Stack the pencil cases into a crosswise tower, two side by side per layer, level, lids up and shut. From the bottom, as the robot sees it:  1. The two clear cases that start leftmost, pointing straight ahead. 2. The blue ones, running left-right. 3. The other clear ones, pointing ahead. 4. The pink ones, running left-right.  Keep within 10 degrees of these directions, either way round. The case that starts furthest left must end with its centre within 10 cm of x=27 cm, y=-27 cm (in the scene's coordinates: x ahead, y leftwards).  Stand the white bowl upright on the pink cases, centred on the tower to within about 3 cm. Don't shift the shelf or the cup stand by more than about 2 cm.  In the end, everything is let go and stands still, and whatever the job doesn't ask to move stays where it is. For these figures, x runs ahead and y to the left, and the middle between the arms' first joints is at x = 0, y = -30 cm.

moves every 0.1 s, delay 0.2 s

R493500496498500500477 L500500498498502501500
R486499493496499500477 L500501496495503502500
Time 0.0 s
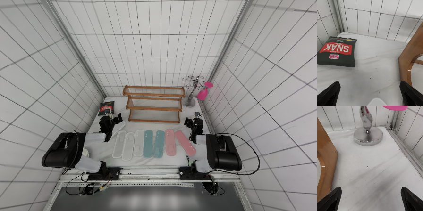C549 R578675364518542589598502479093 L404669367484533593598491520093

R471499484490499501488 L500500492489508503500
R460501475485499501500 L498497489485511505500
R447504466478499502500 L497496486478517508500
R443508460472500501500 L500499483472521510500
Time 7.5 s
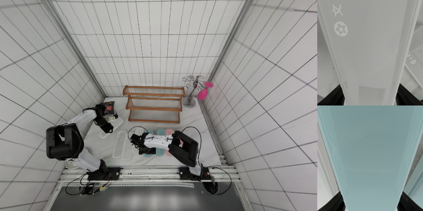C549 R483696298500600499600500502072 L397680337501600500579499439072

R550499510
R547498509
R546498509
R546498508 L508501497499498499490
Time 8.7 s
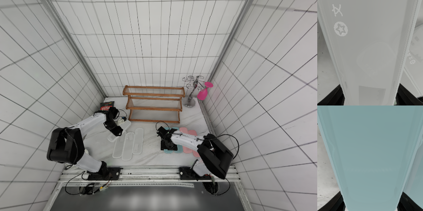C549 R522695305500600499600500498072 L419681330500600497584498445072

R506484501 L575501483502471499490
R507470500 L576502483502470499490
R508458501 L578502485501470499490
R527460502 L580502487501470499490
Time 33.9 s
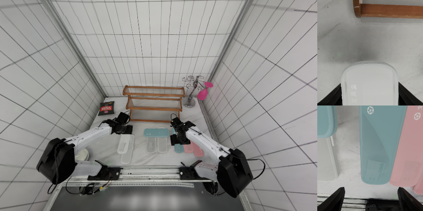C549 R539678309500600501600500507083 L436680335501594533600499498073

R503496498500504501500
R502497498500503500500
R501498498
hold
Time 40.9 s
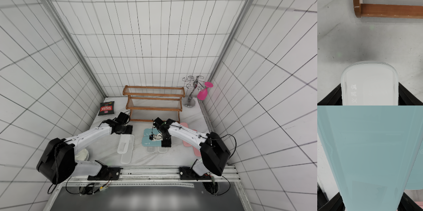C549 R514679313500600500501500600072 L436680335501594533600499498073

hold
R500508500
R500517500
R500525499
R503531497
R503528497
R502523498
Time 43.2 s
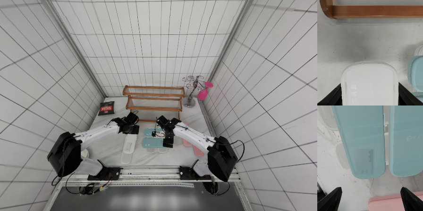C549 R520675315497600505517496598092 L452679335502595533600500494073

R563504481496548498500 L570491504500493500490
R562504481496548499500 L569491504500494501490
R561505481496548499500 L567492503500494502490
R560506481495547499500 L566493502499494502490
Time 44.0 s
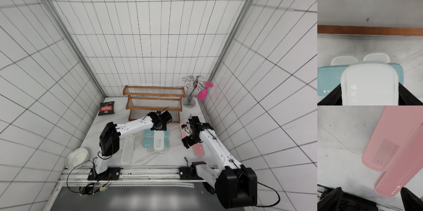C549 R562675310500600504592498540092 L504673339505594535600495497073

R529506484497523501500 L497522498499497504490
R519506486497517501500 L496520500500498503490
R509506489497509501500 L498518500
R503506491497505501500 L499516501
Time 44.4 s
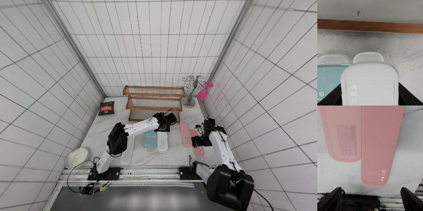C549 R577676306501600503600499506092 L508678339502594533600498499073

R500505492497504501500 L501512502
R499505493497503501500 L500510501
R499505493498503501500 L500509501
R499504493498503501500 L499509500
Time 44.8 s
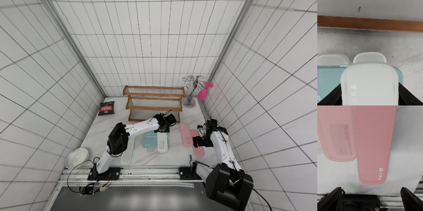C549 R579676305501600502600499503092 L508681339501594533600498500073

R499504493498503501500 L499509500
R499502495 L498509500
R499501497 L498507500500500502514
R499500498 L499503499500500501510
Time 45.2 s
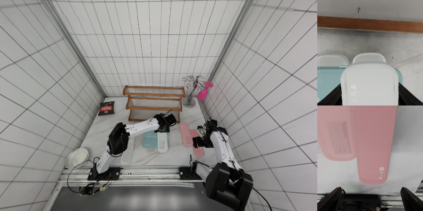C549 R579677304500600501600500501092 L508681339501594533600499500073

L500492500500500501509
L501483500
L499470499
L497460497
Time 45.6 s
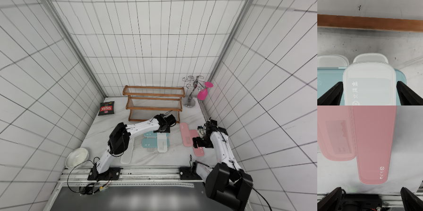C549 R579677304500600501600500500092 L507682339500594533600500500083

L478465485497500500510
L461470473494500500510
L442477460492500500506
L437479455491500496500
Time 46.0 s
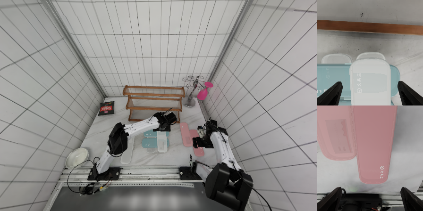C549 R579677304500600500600500500092 L505676337498595532600502501089

L436486455490500494500
L438492458490500493500
L441495458489500493500
L441497456489501493500
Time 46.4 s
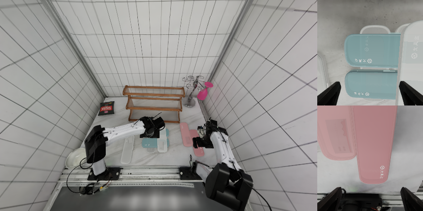C549 R579677304500600500600500500092 L482674322494597522600506502091

L441498455489501493500
L440499453489502494500
L445499456489502495500
L449500458489503496500
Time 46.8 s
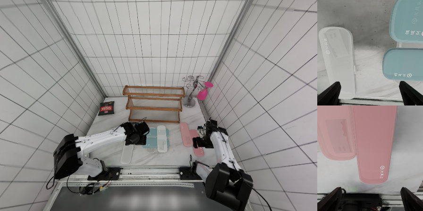C549 R579677304500600500600500500092 L459675308496599512600504504091

L462499467490503497500
L472499473491503497500
L486498482493504497500
L493498487495503497500
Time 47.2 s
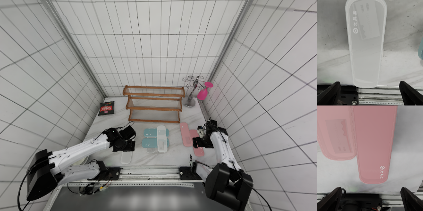C549 R579677304500600500600500500092 L443676298498600505600501505091

L498497490496503498500
L499496492497502498500
L499496493498502498500
L500496493498502498500
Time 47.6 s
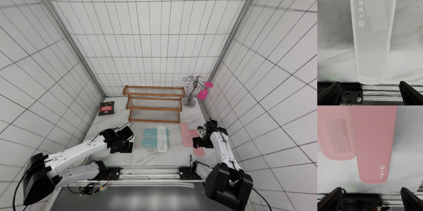C549 R579677304500600500600500500092 L441677296499600502600501503091

L500496495498501498500
L500498496
L500499498
hold
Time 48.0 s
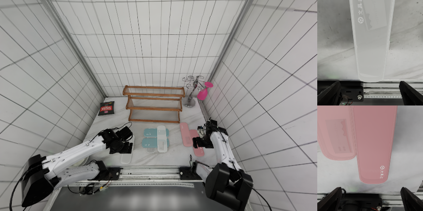C549 R579677304500600500600500500092 L441676294500600500600500502091

hold
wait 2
R501507497 L501507503
R503515494500499500500 L502515505501501500500
R504527493 L502529506
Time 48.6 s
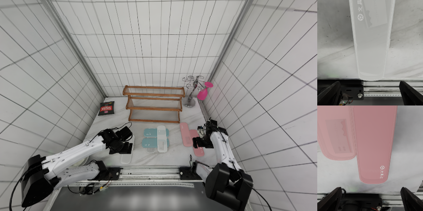C549 R579677303500600500600500500092 L440676294500600499600500502091

R506535497502497499500 L503539507501502500500
R505535503504497499500 L504540507
R506532509505497498500 L506535509503501498500
R506524513505498498500 L508527510504501497500
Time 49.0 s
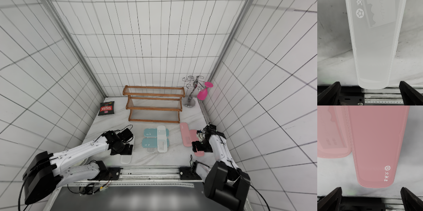C549 R578686298498600496600502499092 L439684293499600497600501501091

R507519513505498498500 L507522510504501497500
R506514512505499498500 L506516508503501498500
R505511510504499498500 L504513506
R504507508503499498500 L503509505
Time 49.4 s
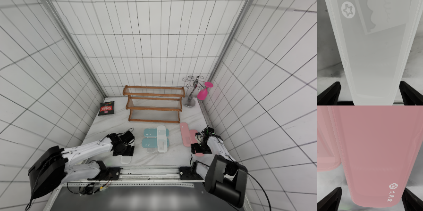C549 R579694298499600497600501501092 L440692294500600498600500500091

R503504507503499499500 L502507503
R503499506502499499460 L501503502501500500460
R502497506502499499460 L500499501500500500460
R502497505502499499460 L500500501500500501460
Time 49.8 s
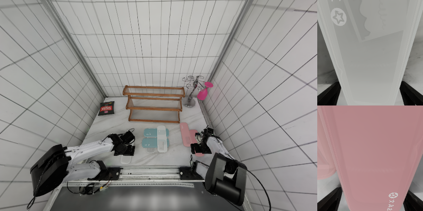C549 R579696299500600499600500501082 L441694295501600500600499500082

R502497505502499499460 L499500501500500501460
R502489505502499499460 L500492501500500501460
R502482505502499499460 L500484501500500501460
R501462506 L501465501
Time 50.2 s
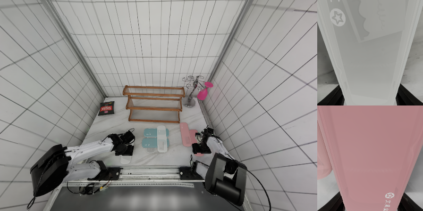C549 R579696299500600499600500501072 L441694295501600500600499500072

R501446507501498500490 L504449503
R490437509501492500490 L516443507
R478438508498485501490 L524446507
R460457510496474501490 L542465511497499503490
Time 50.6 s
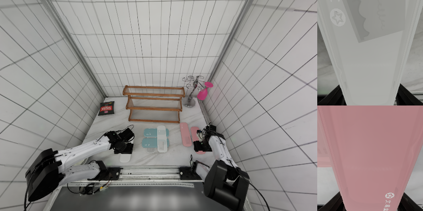C549 R580685302502600503600498501072 L443683297503600502600497500072

R450473513495468501490 L555482515496497504490
R444490518495464501490 L567497521497496504490
R443497524497463500490 L573502525499496502490
R448498529500466500490 L569503525500496500490
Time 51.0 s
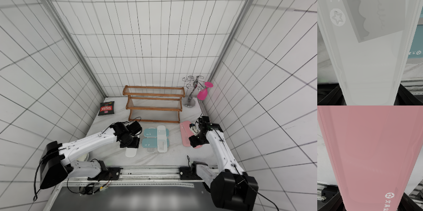C549 R567671308501600502594499533072 L458671303502600500600498497072

R452498532502468501490 L563503523501496500490
R464497530504476502490 L546502515500496500490
R472497525505482502490 L533502509500496501490
R483496517505489502490 L516502503499497502490
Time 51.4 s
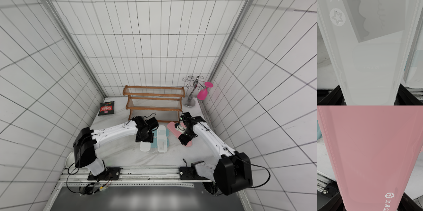C549 R550672314502600496576501565072 L480672311502600500600498498072

R489496513504493502490 L507503500499497502490
R493496512503496502490 L503504498
R494496511503497502490 L503504498
R494496511503498502490 L503504499
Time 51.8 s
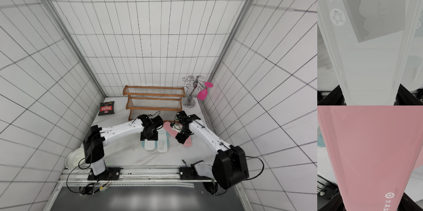C549 R546672316502600498568501573072 L486671313502600500600498500072

R495496510503498502490 L504504499
R495497509503499501490 L504503499
R496498505 L503501500
R498499502
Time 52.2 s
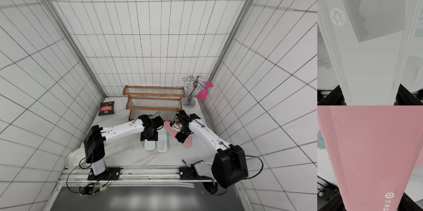C549 R545672318501600499567500574072 L486672313501600499600499501072

hold
hold
hold
hold
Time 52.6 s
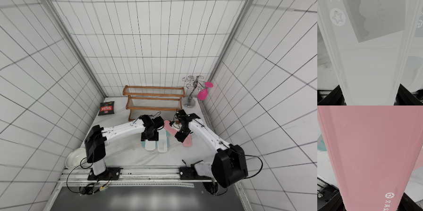C549 R545671319501600500567499575072 L486672313501600500600499502072

L499509500
L499517500
L499526500500501501490
L499532500
L500529501
L501524501
L502517502
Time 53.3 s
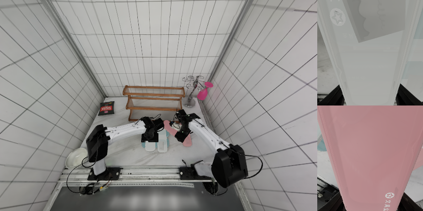C549 R545671319501600500567499575072 L486679313499600498600501502072

L501515502
L500511501
L498509500
L498504499501501500514
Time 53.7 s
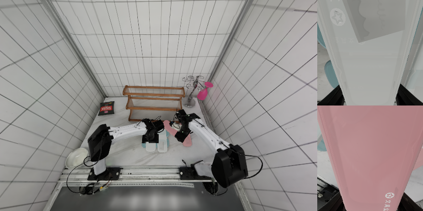C549 R545671319501600500567499575072 L487683313500600499600500502072

L497500499500501501509
L497493499500501501507
L497486498
R495500502500497500490 L496472499
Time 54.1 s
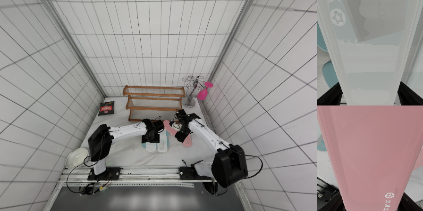C549 R545671319501600500567499575072 L487683313500600499600500502082

R490500504500493500490 L495461498
R479499510500485500490 L477459494501500501462
R472499514500479500490 L460461489501499501462
R461498521500471501490 L437471483500499503481
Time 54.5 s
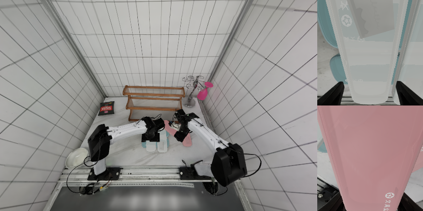C549 R543671320501600500564499577072 L487677313500600499600500502072

R455497524500465501490 L422484481500498505500
R451498525500461501490 L415495481499498506500
R451499523500460500490 L416499481500499505500
R459506517499465500490 L419500482501499504500
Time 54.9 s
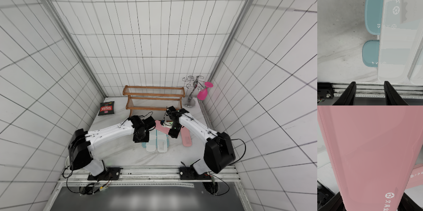C549 R529670328500600501540499592072 L470668308499600499600501506044

R468512512498470499490 L420500481501500504500
R484519505498480499490 L420501481501501505500
R493522502498487499490 L419502480500502506500
R498520500499493500490 L419503478499503506500
